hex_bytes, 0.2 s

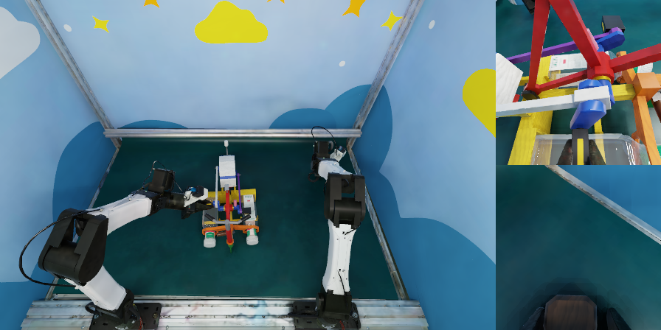R 381 856 658, 55 71 45, 65 -2 -76, 51. L -139 763 425, 86 49 14, 8 13 -99, 11. Camera 871, 0 78 63, 100 0 0

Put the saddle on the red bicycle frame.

8008008008008008006EA800800800800800800FED
